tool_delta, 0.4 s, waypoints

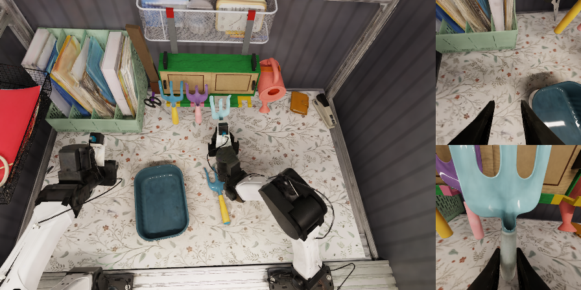R 54 787 470, -8 14 99, 99 -5 9, 23. L -303 760 316, 4 77 64, 100 0 -6, 44. Camera 908, 5 89 46, 100 -5 0

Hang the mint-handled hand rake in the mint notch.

R522502520498508504477 L500500500500500500501
